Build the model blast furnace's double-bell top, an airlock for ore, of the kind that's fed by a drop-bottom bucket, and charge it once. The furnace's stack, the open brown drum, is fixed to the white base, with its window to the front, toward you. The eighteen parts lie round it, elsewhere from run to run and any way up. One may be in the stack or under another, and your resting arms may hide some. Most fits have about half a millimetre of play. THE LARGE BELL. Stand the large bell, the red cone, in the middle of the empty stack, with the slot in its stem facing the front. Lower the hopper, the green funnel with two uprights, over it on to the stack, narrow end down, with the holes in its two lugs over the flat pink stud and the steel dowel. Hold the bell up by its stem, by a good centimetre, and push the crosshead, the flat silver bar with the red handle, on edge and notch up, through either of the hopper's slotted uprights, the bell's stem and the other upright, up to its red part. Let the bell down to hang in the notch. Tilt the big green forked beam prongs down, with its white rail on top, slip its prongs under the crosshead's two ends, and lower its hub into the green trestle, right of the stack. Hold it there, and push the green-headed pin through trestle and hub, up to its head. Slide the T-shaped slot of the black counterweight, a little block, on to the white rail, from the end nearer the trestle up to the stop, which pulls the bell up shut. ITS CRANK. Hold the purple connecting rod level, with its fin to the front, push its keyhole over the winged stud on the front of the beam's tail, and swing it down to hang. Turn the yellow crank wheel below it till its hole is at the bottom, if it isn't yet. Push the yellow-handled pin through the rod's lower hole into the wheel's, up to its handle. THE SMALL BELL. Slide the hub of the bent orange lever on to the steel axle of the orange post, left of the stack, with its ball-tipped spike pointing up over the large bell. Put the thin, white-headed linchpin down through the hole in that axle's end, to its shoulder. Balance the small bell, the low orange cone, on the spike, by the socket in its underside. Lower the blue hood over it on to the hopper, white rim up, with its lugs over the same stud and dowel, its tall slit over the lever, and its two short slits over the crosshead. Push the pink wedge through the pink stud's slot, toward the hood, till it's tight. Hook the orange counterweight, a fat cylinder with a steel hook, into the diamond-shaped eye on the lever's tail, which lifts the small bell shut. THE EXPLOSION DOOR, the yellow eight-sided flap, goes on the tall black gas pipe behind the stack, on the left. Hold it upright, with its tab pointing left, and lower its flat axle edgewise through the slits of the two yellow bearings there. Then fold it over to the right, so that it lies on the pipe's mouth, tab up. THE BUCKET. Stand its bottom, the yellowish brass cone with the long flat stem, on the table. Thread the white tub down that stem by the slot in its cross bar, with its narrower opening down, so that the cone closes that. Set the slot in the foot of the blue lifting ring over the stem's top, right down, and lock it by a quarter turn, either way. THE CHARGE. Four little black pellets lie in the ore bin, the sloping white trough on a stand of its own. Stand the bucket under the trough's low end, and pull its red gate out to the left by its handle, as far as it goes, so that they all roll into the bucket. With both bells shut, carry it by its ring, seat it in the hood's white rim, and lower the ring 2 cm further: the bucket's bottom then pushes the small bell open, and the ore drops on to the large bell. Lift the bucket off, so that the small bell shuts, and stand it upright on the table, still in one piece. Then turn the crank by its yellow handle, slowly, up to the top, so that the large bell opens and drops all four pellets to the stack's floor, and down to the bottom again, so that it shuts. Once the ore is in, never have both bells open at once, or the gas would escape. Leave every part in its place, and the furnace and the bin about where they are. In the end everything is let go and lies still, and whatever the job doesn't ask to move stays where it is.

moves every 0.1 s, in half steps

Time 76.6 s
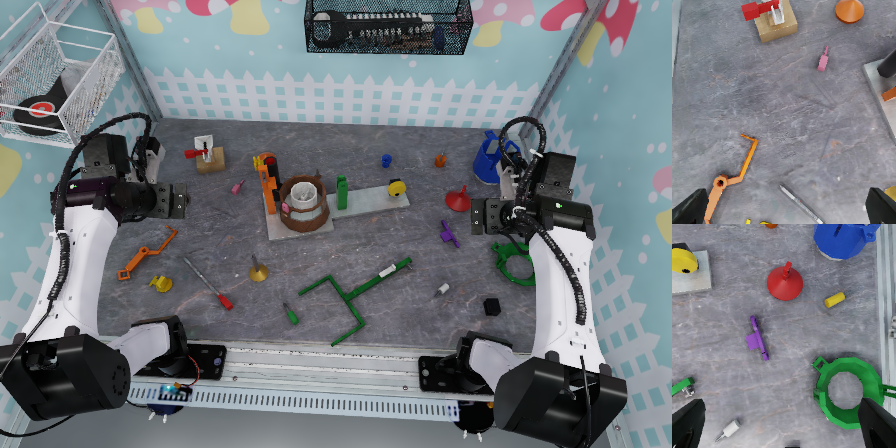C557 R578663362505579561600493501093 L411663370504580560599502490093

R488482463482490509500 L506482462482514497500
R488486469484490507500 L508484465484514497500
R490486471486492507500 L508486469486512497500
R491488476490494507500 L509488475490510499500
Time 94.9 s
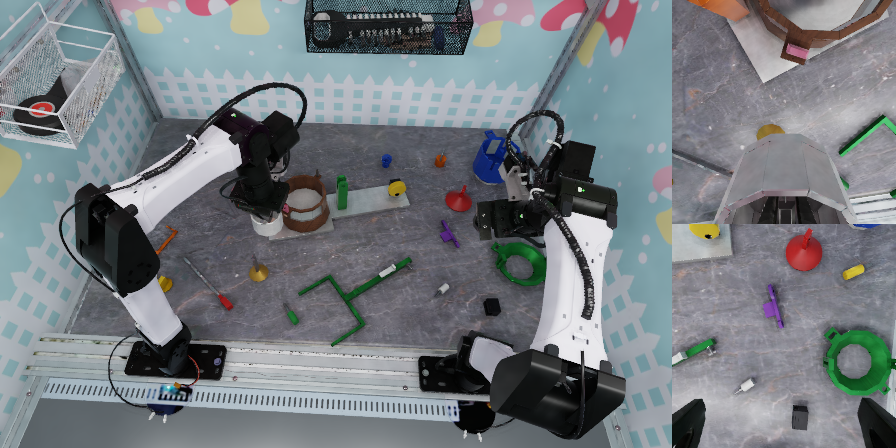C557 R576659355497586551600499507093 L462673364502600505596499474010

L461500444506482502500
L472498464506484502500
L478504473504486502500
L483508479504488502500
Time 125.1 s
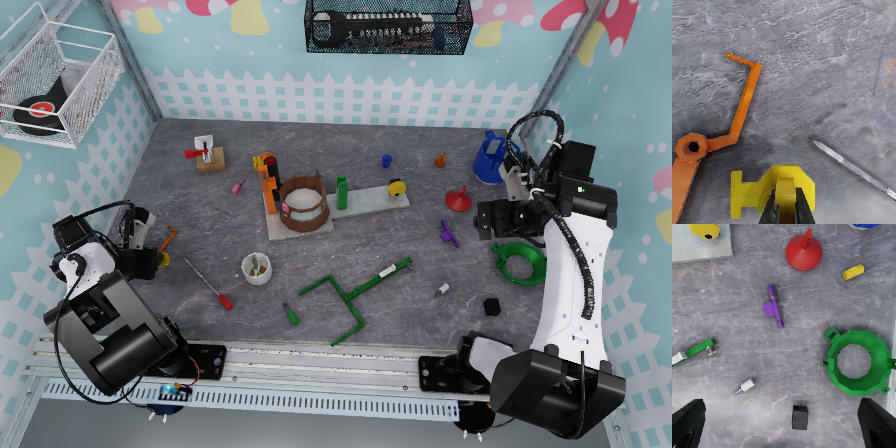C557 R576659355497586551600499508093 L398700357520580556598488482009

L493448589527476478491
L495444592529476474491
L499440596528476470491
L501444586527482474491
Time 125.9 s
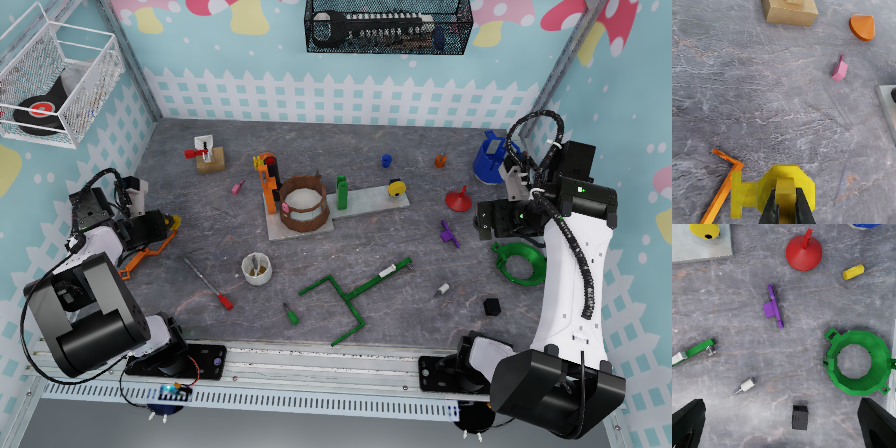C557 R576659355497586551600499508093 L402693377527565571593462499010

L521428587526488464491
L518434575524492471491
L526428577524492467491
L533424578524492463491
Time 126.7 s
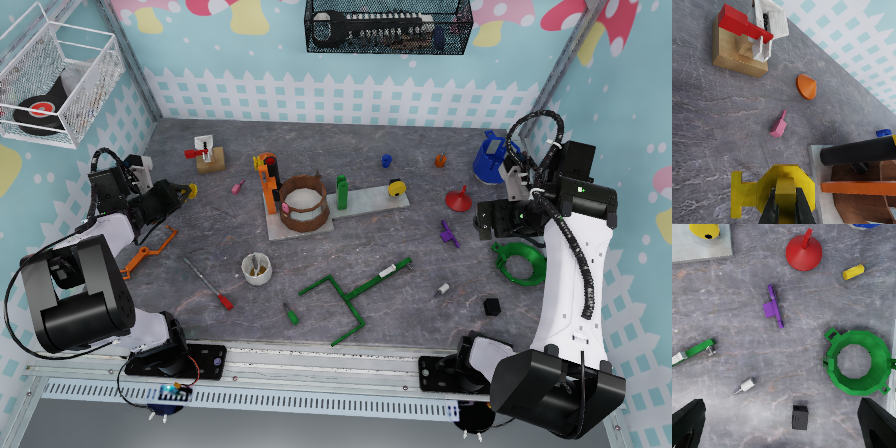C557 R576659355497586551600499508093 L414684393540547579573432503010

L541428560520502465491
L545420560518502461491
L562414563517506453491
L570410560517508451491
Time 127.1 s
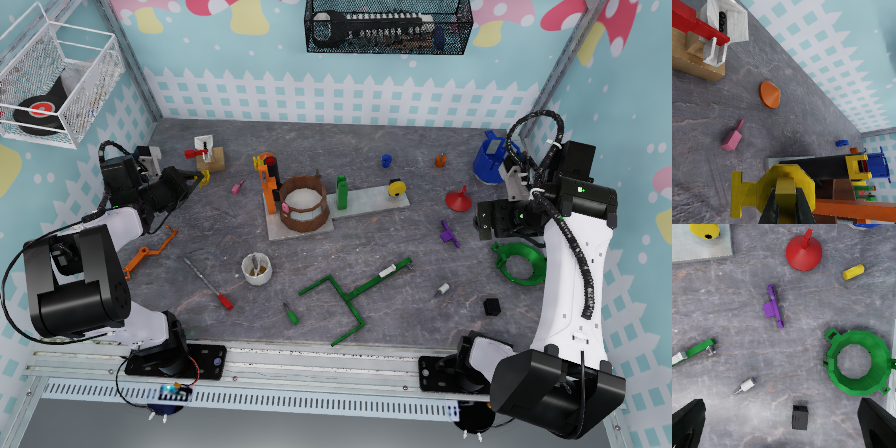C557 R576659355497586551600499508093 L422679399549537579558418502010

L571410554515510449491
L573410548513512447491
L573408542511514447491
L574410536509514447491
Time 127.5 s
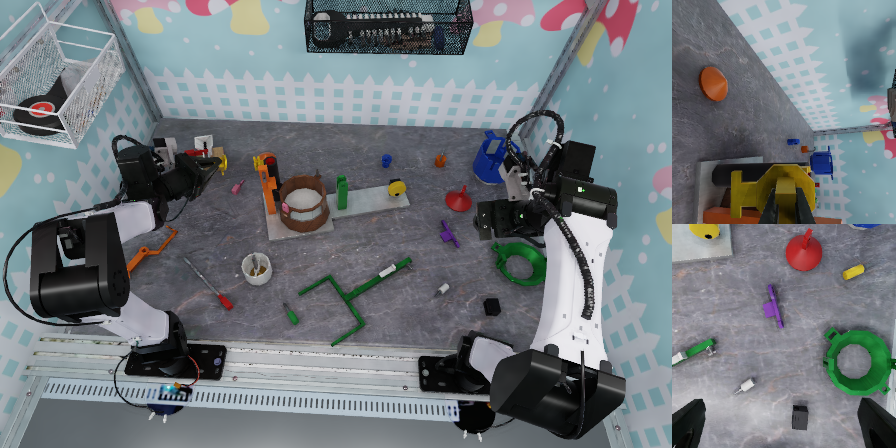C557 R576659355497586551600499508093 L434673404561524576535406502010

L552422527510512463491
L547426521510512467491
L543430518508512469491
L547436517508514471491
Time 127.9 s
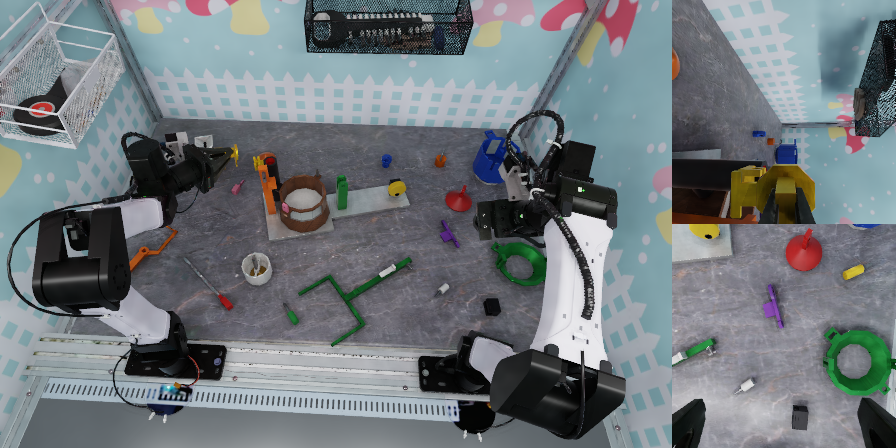C557 R576659355497586551600499508093 L442667406567514572518402503010

L539444514509512477491
L531450512511510481491
L527456510511508483491
L529460510511508485491
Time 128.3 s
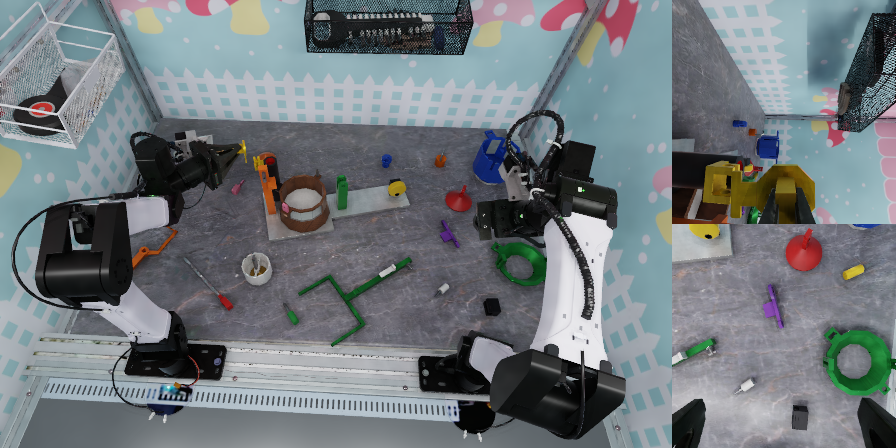C557 R576659355497586551600499508093 L447665406571509569508400505010

L527462510511508485491
L523468509511508487491
L521472509513508489491
L518476507514506491491
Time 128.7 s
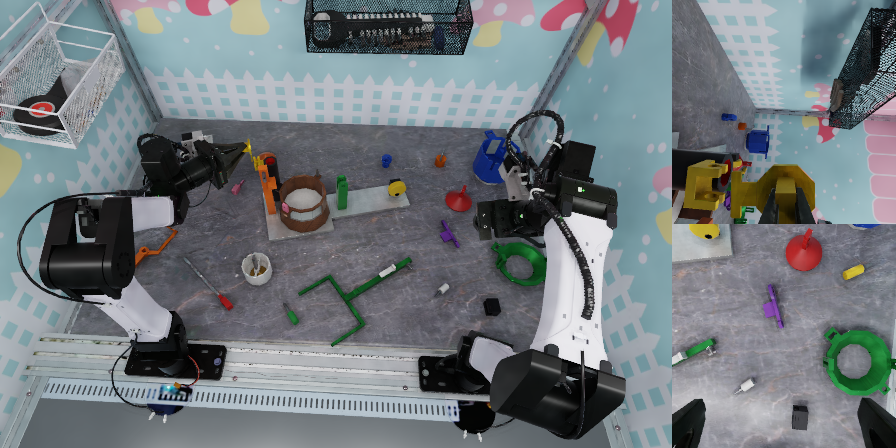C557 R576659355497586551600499508093 L450665407574505567502400506010

L516478505514506493491
L512478505512504495491
L510480503512504497491
L508482504512504499491
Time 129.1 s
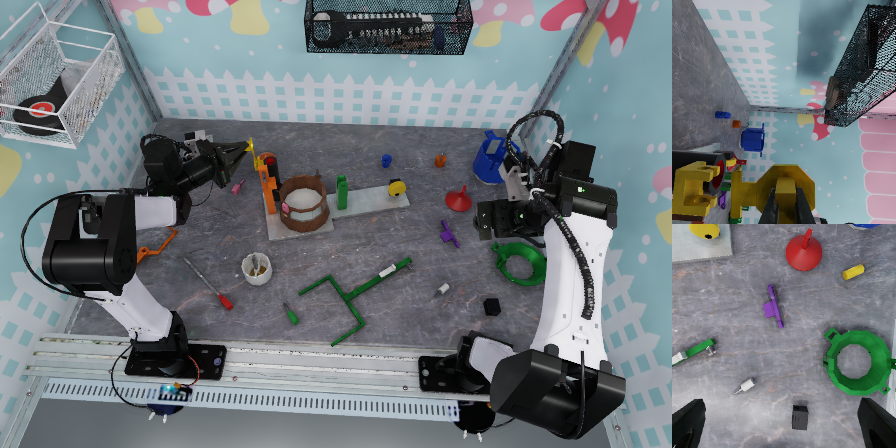C557 R576659355497586551600499508093 L452664407575503567499400506010

L506482504512502499491
L506484504510502499491
L506484504510502499491
L506486504510502499491
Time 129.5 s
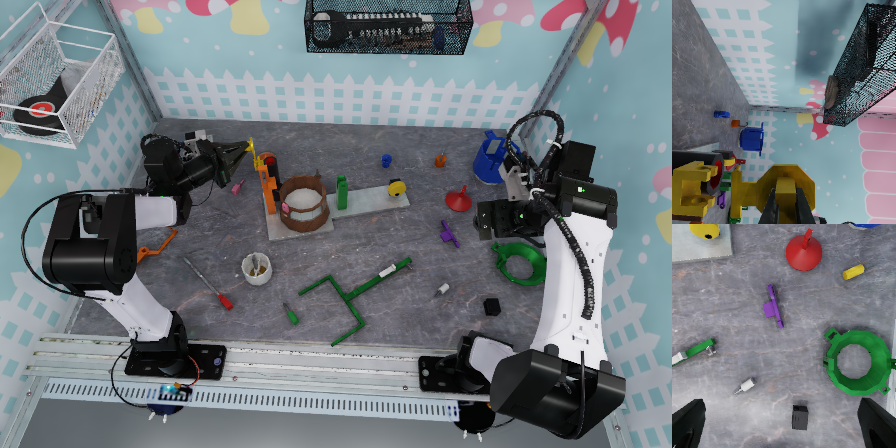C557 R576659355497586551600499508093 L452664407575503566499400506010

L504486504510502499491
L504486504510502501491
L506486504510502501491
L506486504510502501491
L504486504510502501491
L504486504510502501491
L504486504510502501491
L506492502512502501491
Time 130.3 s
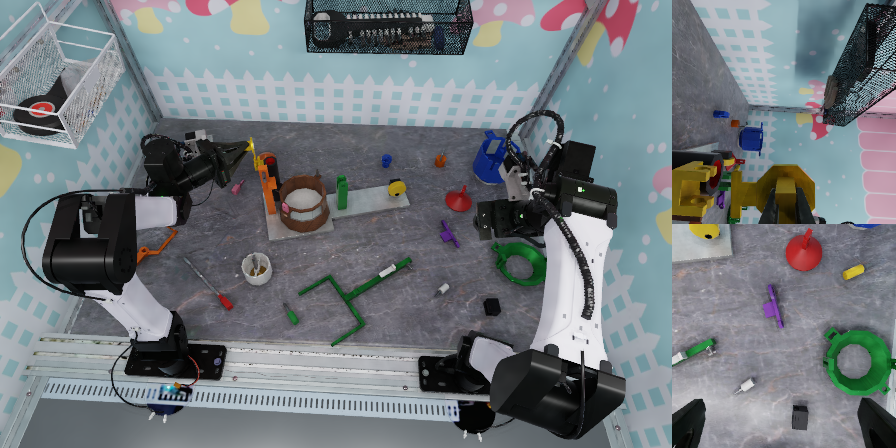C557 R576659355497586551600499508093 L452664407575502566499400505010

L506498502512502501491
L506504500512502501491
L504508498512502499491
L504512496510500499491
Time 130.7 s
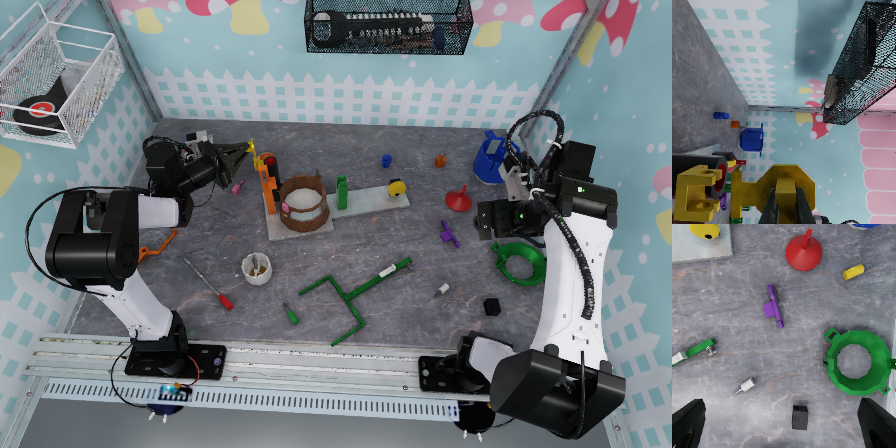C557 R576659355497586551600499508093 L452665407575501566499400503010

L506510496510500499491
L504500496510500499491
L504494500510500499491
L502492500508500500491
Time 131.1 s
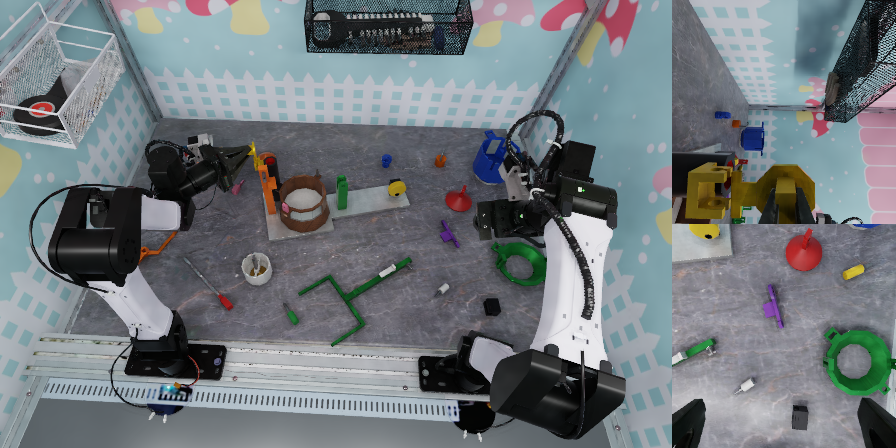C557 R576659355497586551600499508093 L452667407575500566498400501010

L502494502508500500491
L502496500
hold
hold
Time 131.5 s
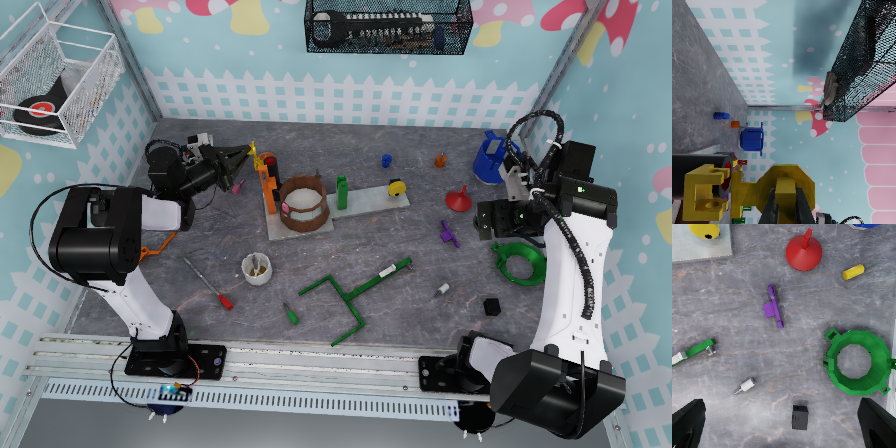C557 R576659355497586551600499508093 L452666407575499566498400500010

hold
hold
hold
hold
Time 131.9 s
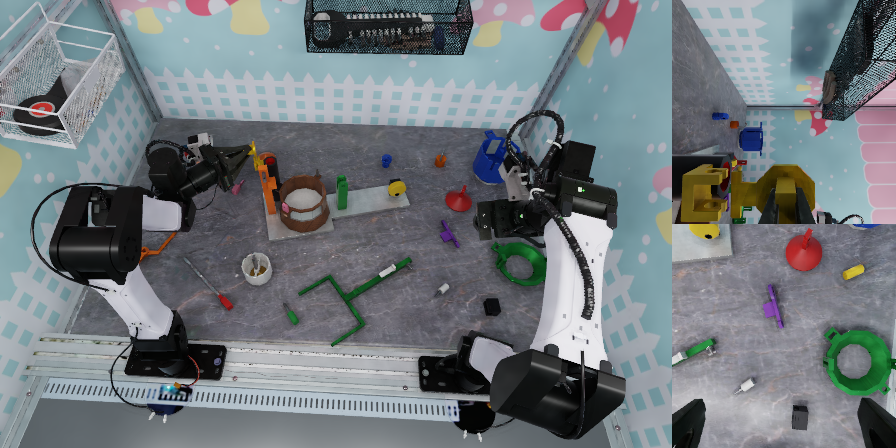C557 R576659355497586551600499508093 L453666407575498566498400499010

hold
hold
hold
hold
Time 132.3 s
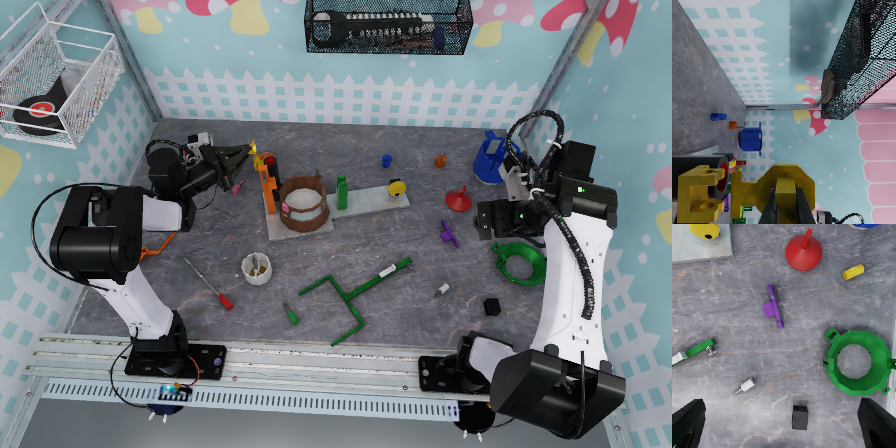C557 R576659355497586551600499508093 L453666407575497566498400498010

hold
L494504502
L490506505500498500491
L490506505
L492502502
L494498500
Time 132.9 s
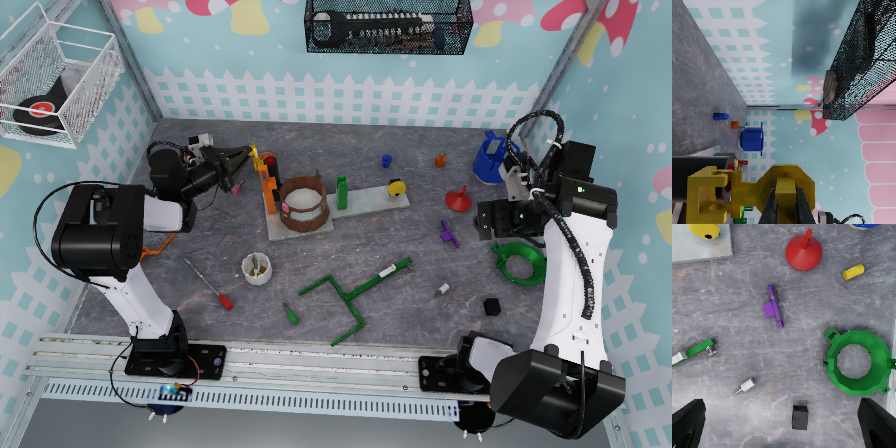C557 R576659355497586551600499508093 L453667407575498566498400498010

L494496502
L494496502
L494496502
L494496502
L494498502
L494498502
L494496502
L494498502
L494498502
L494498502
L494498502
L494498502
L496498502
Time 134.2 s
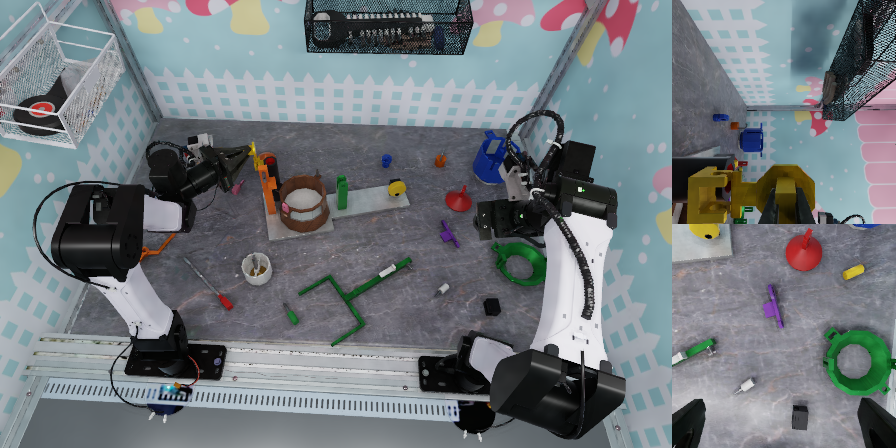C557 R576659355497586551600499508092 L452667407575497566498400498010

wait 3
L498504500
L498510500
L498510500
L500514498
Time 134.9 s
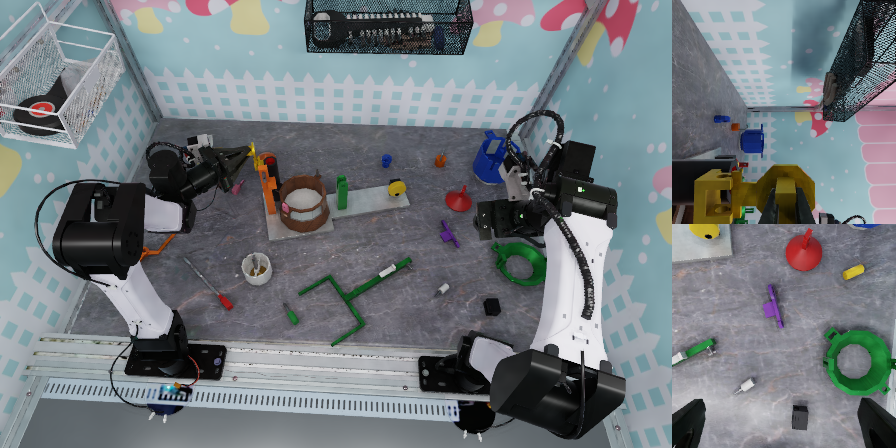C557 R576659355497586551600499508092 L452668407575497566498400498010

L500516498
L500514498
L500514498
L500508496
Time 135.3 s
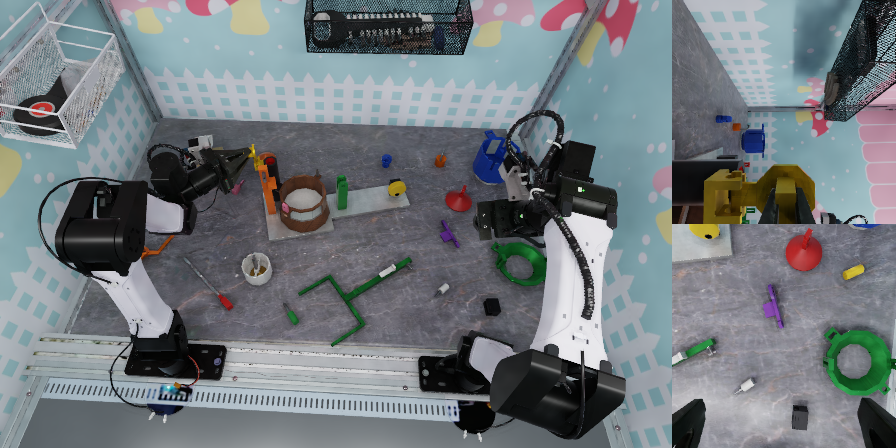C557 R576659355497586551600499508092 L452669407575497566498400497010

L500504496
L500504498
L500504498
L500504498
L500504498
L500504498
L500504498
L500504498
L500504498
L500504498
hold
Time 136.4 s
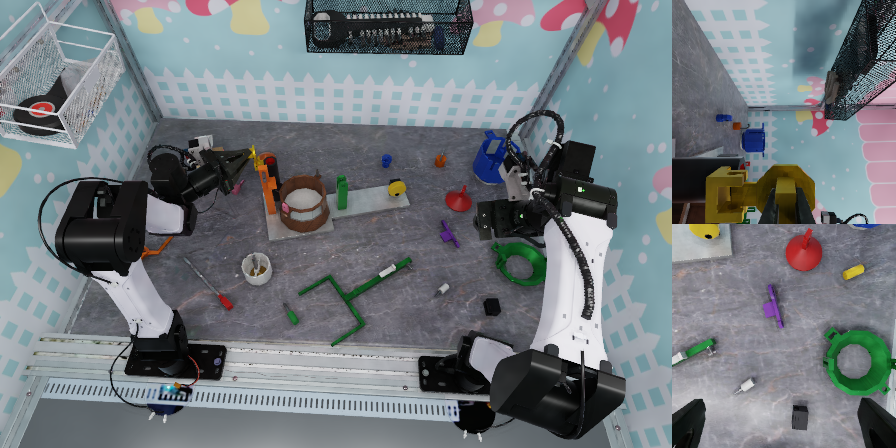C557 R576659355497586551600499508092 L452670407575497566498400497010

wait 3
L500498504
L500498504
L500498504
L500498504
L500498504
L500498504
L500498504
L500496504
L500496504
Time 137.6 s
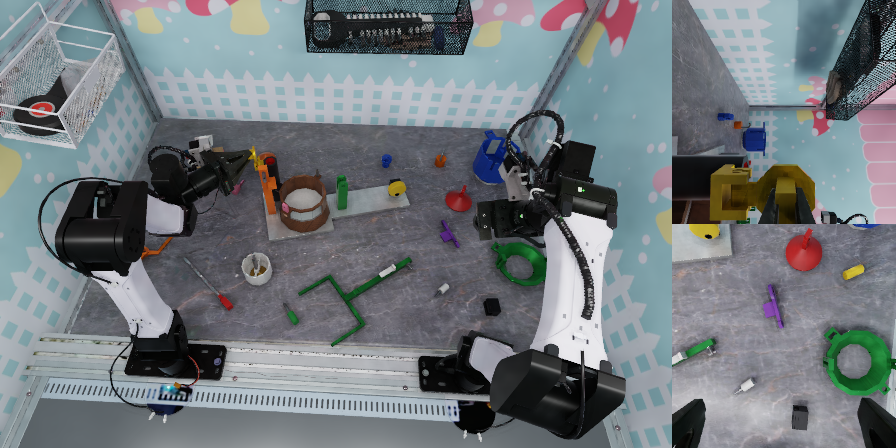C557 R576659355497586551600499508092 L452670407575498566498400498010

L500496504
L500496504
L500496504
L500496502
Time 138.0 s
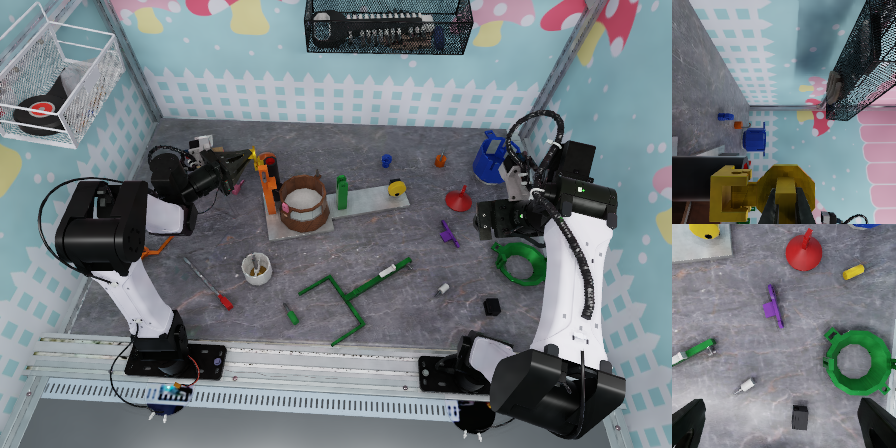C557 R576659355497586551600499508092 L452670407575498566498400499010

L500496502
hold
L500496502
L500494504
L500494504
L500494502
L500496500
L500496500
L500496500
L500496500
L500496500
L500496500
L500496500
L500496500
L500496500
L500496500
L500496500
L500496500
L500496498
L500496498
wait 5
L500498496
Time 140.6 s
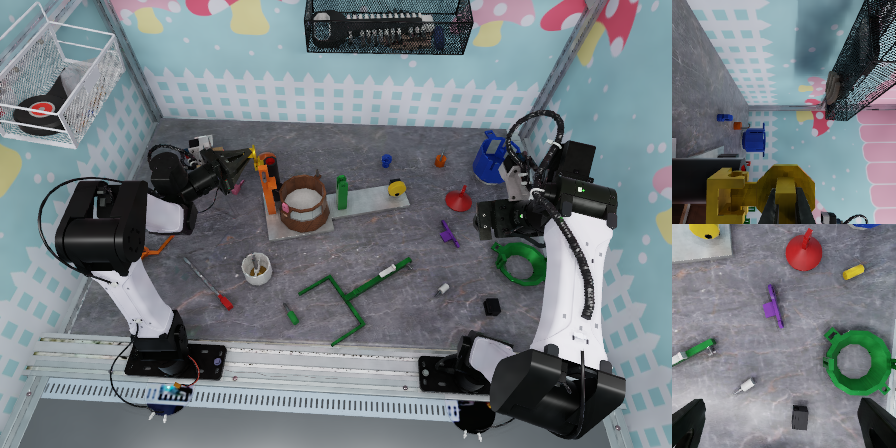C557 R576659355497586551600499508092 L452670407575497566498400498010

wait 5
L500500498498500500514
L500500498498500500505
hold
hold
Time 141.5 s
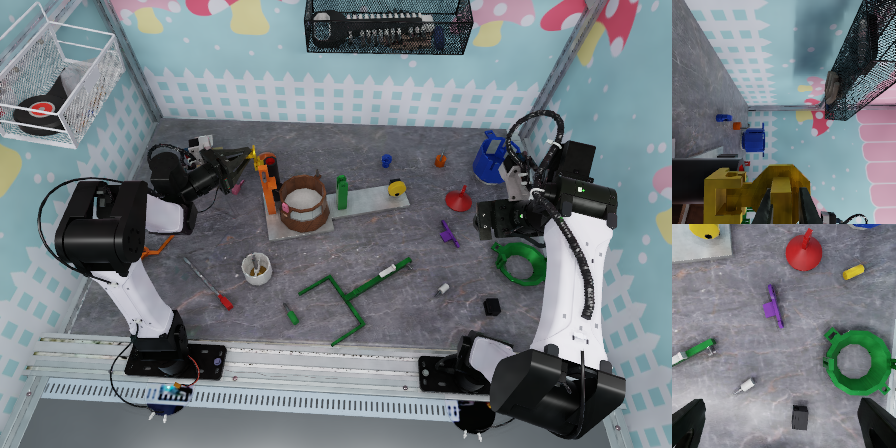C557 R576659355497586551600499508092 L452669407575497566498400498015

hold
hold
hold
L500496498500500500513
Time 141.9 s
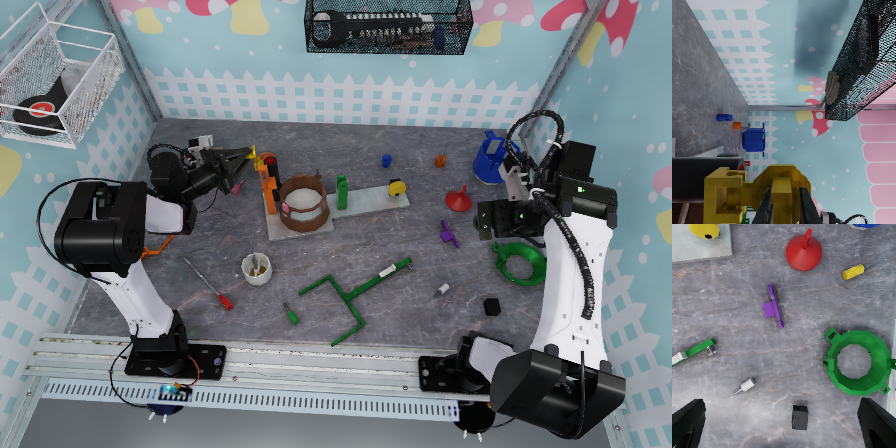C557 R576659355497586551600499508092 L452669407575498566498400498017

L500490498500500500513
L500490498500500500508
L502496500
hold
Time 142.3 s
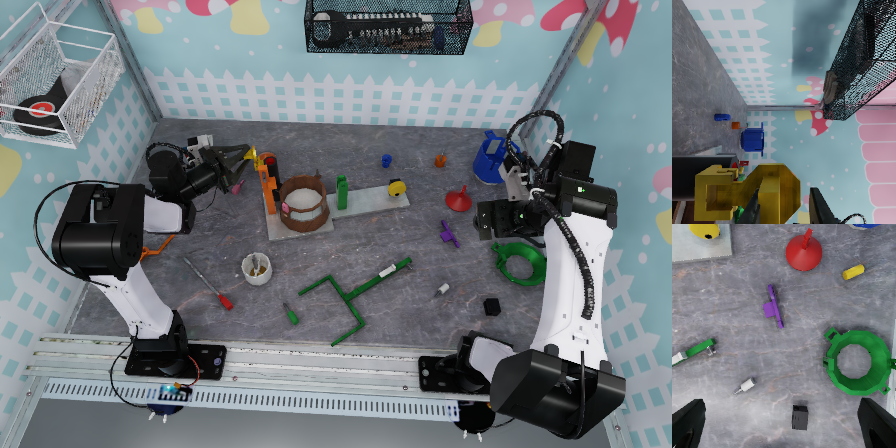C557 R576659355497586551600499508092 L452668407575497566498400498027

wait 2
L508500504
L514500503
L518500505
L520498507
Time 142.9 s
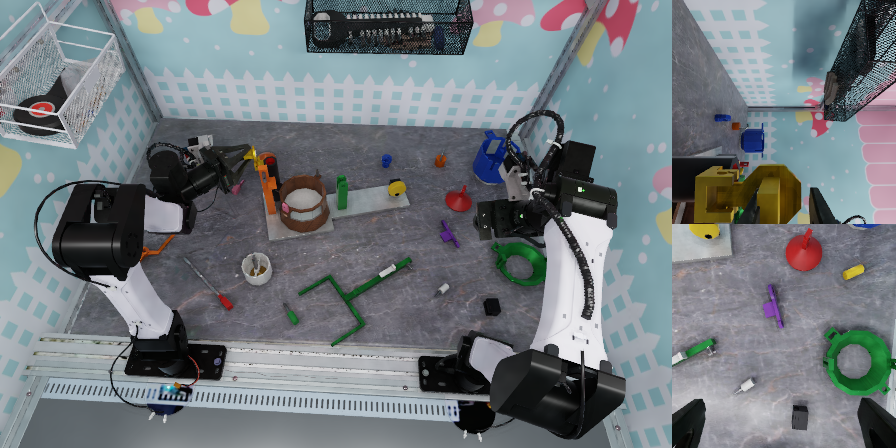C557 R576659355497586551600499508092 L453668407575498566498400498027

L524498507
L525498509
L525498511
L523498513
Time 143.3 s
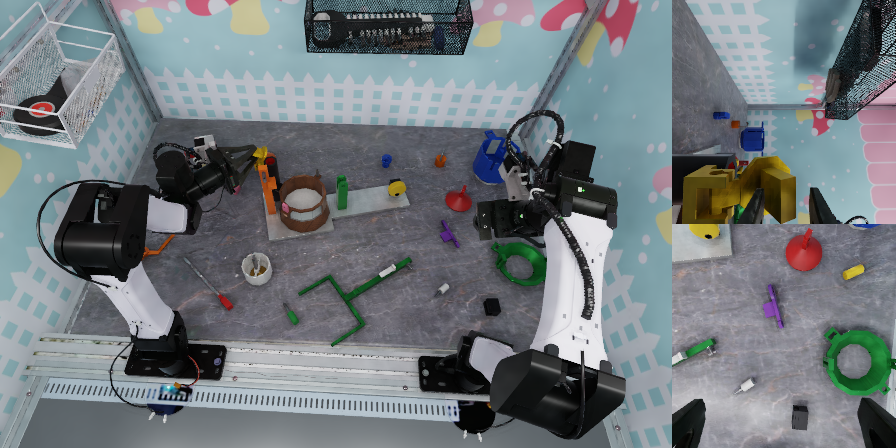C557 R576659355497586551600499508092 L456668407575498566498400499027

L517496513
L511498511
L507500512
L507500510
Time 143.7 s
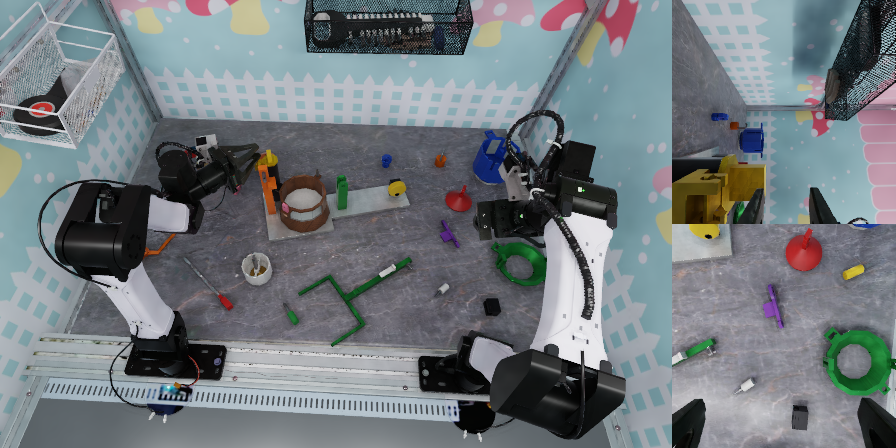C557 R576659355497586551600499508092 L457668407575498566498400498027

L494500506
L482500505
L474500501
L466500498
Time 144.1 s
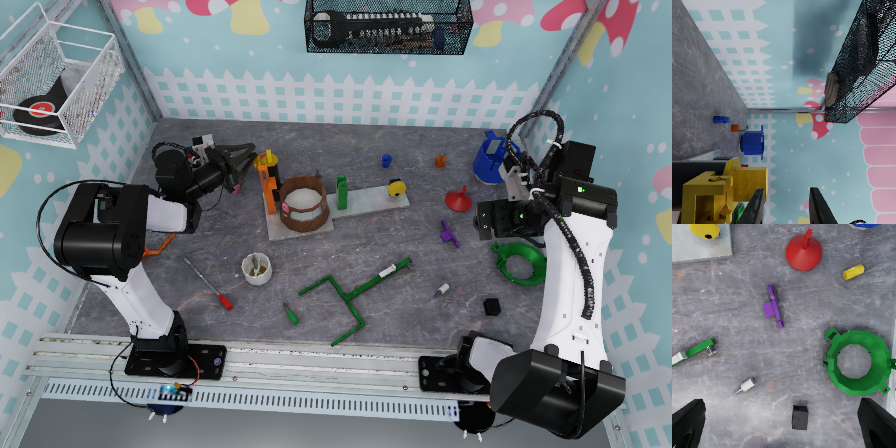C557 R576659355497586551600499508092 L454668408574498567499400498027

L467500486
L475498477
L480498471
L493500478500506500500
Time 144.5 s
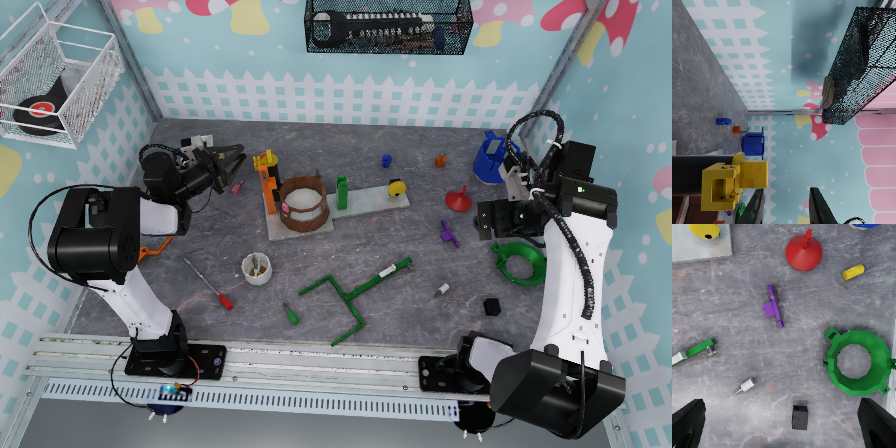C557 R576659355497586551600499508092 L449667406573498568499400498027

L495502480
L495504482
L491504480
L489502483
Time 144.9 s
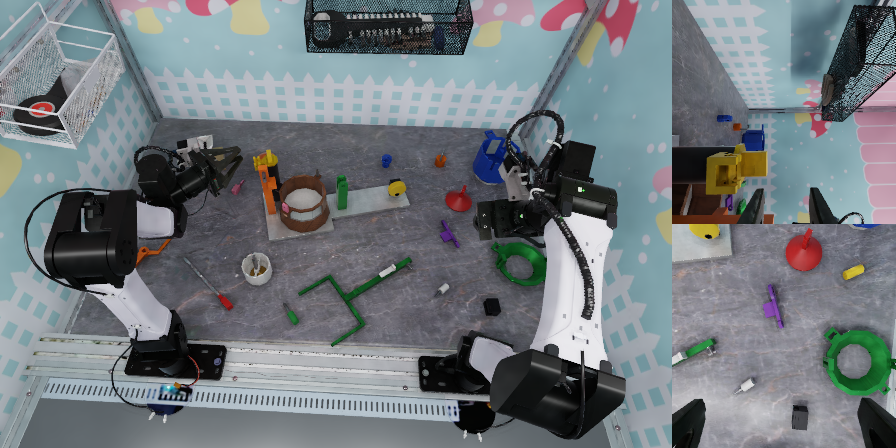C557 R576659355497586551600499508092 L447667404574498567499400498027

L491502482
L491502482
L495504486
L499504490
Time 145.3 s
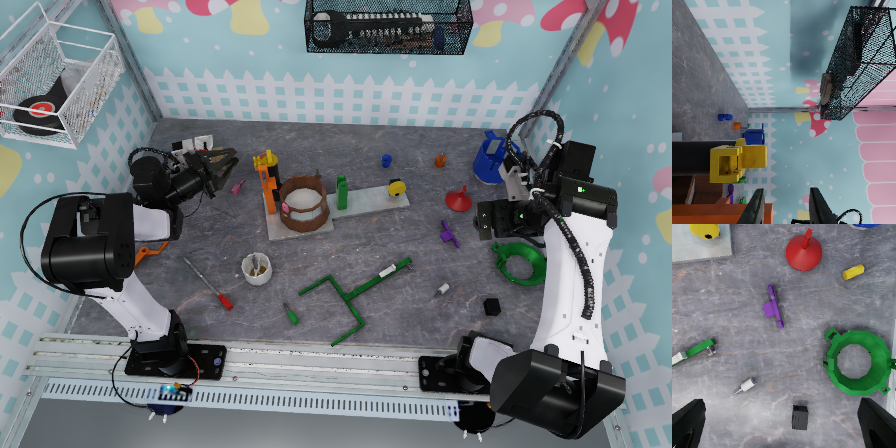C557 R576659355497586551600499508092 L445666402574497567499400497027

L504506492
L504506494
L504504494
L504504494
L504504494
L504504494
L504504494
L504504496
L502502496
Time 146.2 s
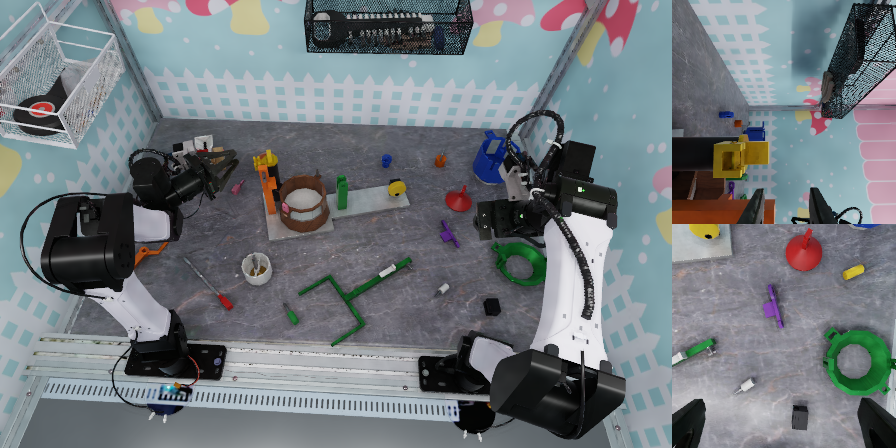C557 R576659355497586551600499508092 L445667402574498567499400498027

hold
hold
hold
R505510516502488502480 L500470502
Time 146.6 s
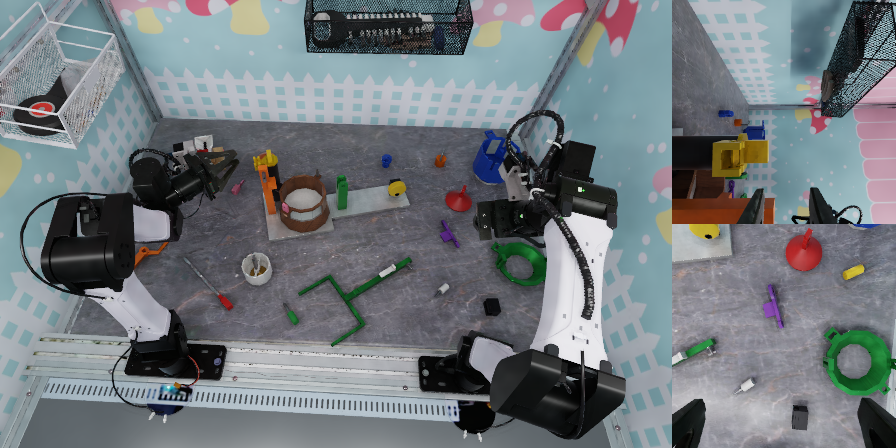C557 R576659355497586551600499508088 L445667401575498566499400498027

R508520534504480504480 L500442508
R511530549506470506489 L499414512
R504526542506474504500 L499430516
R503524544508470504500 L499438510494500498500
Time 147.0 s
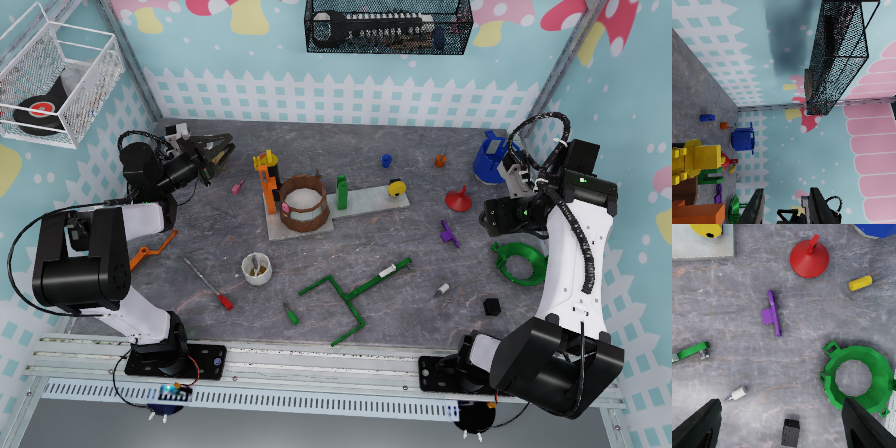C557 R579663359490586550599501517073 L445654402575495566499400493027

R501522546510468503500 L498446506488500499500
R505530554510464505500 L498428502488500499500
R502524542508472506500 L498436502494500498500
R503526550512466507495 L490452505494494508500
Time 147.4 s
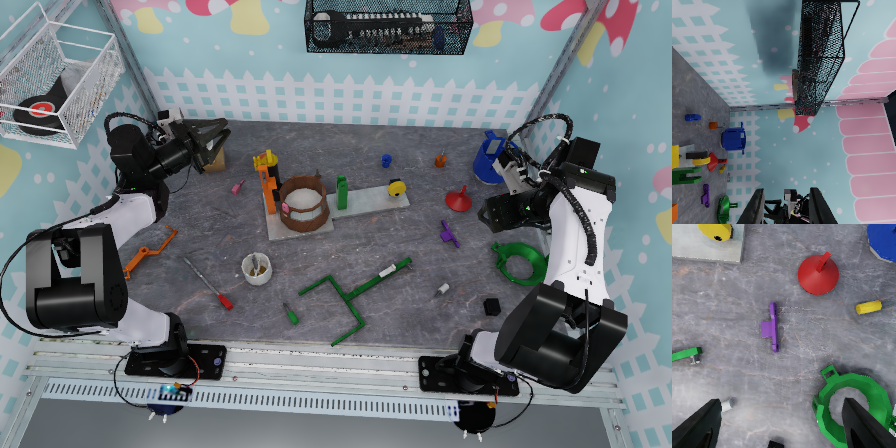C557 R580667365482584550595502530072 L445643401575495566499400493027

R505530560514458507495 L481474511493486518500
R508532562512460507478 L469492516496480530500
R505524558514462505481 L461502518502474540500
R506512564520458505490 L457522516501474546500
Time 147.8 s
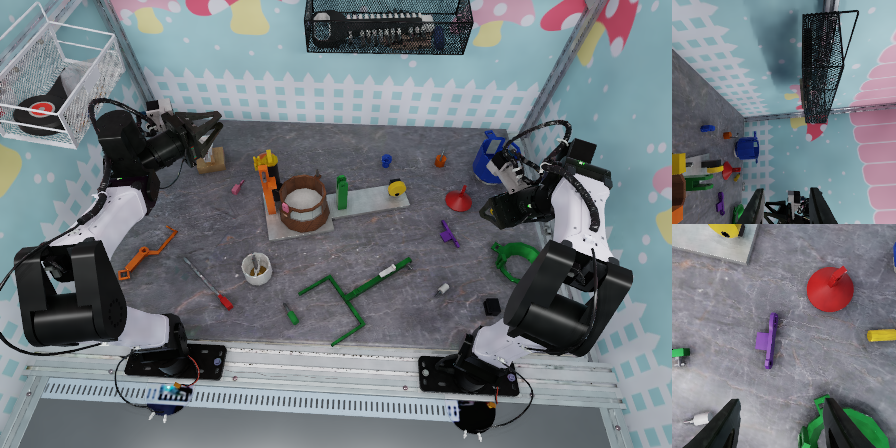C557 R582675372470583547589505546051 L442640402570504571513401493027

R510514574522454507500 L455534515499474550500
R507512560516462507500 L465528510498480540500
R503518552514464507487 L464524504498484542500
R501514546514464507487 L462522498499484546500
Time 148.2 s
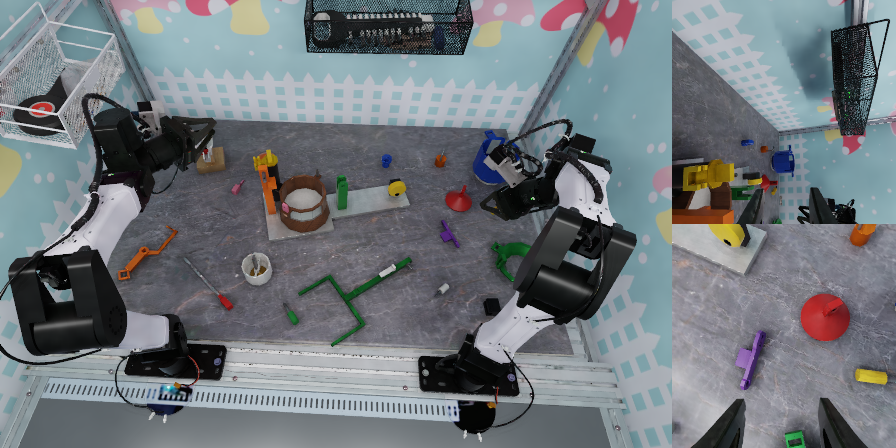C557 R585679381461580546579504561042 L436645403561518577532405496027

R505518560515458509491 L457522492499486554500
R508532562513456511500 L457522484499488558500
R505534558511454513500 L457526478495492560500
R501532550509456514500 L456530472491494561500
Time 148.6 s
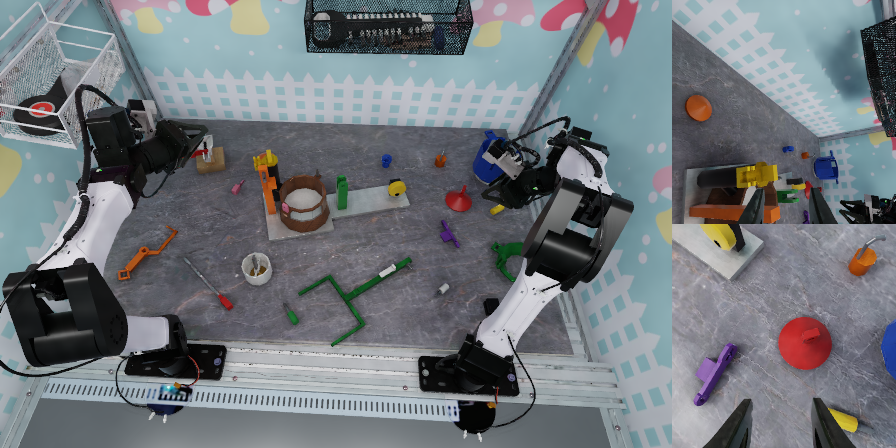C557 R589685392451576542565500576036 L430648400551532580555417498027

R498526542509458514500 L458532466489496561500
R494522534507462514500 L460534460487500561500
R491520523505466516500 L461532452485504559500
R489518517501470516500 L461530448483506559500
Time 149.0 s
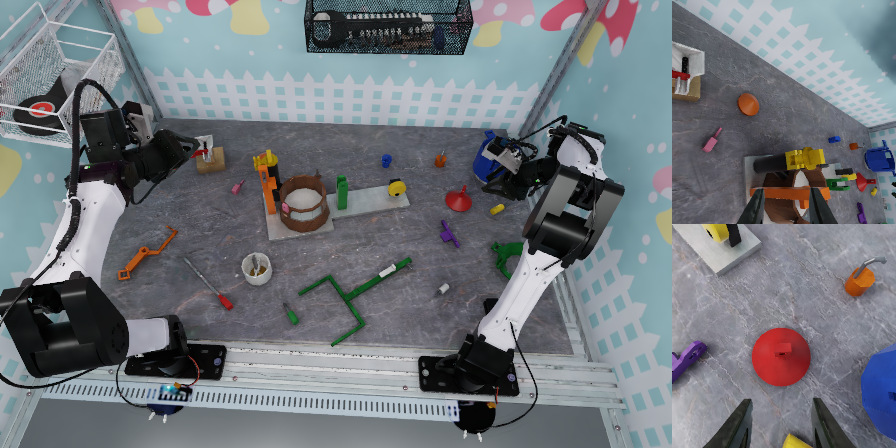C557 R593689400443574536550496586036 L424653394540548578576435501027

R486516509499476516500 L463528442483510559500
R484514505497480514500 L464528438481512557500
R482510497495486514500 L466528432479516557500
R482506495495490514500 L468526428477518555500
